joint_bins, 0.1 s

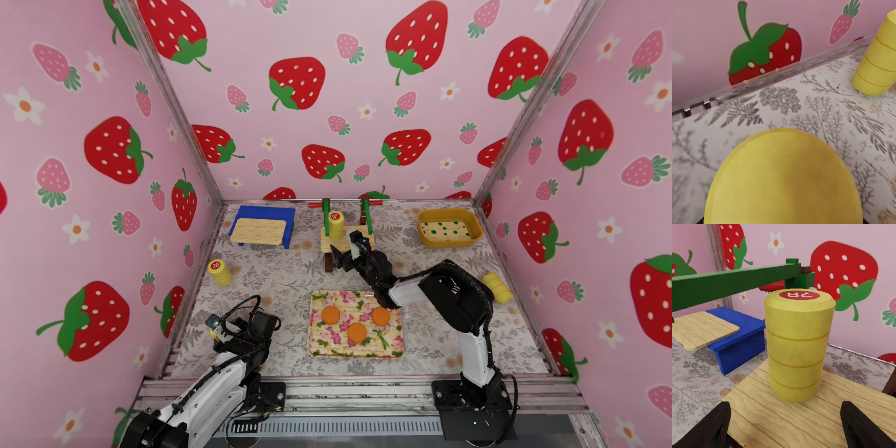R joints 42 119 54 61 8 0, 425 38 144, 84 54 -6, 55 -84 1, 82. L joints -19 46 7 -31 -58 -68, 159 400 53, 45 74 -50, 86 -51 2, 56. Camera -116 63 893, 64 0 -77, -1 -100 0

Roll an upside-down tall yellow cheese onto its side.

129 118 117 123 133 127 255 128 124 134 115 128 127 127
